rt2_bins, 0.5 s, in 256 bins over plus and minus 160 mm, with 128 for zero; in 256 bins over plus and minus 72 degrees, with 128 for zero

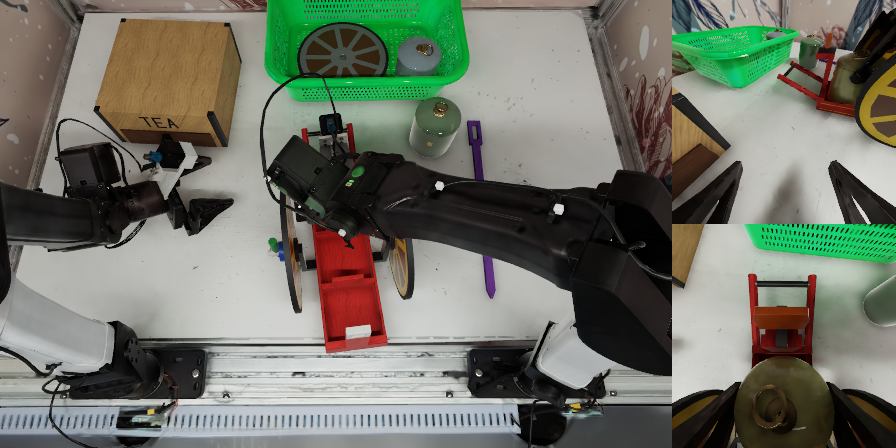R 277 -1 90, 51 5 -86, 12 -99 2, 80. L 310 211 54, 45 -81 -39, -87 -50 3, 86. Camera -1 0 700, 34 0 -94, 0 -100 0

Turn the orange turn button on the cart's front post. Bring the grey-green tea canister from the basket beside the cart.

0 127 128 131 128 128 128 0 128 128 128 128 128 128 0
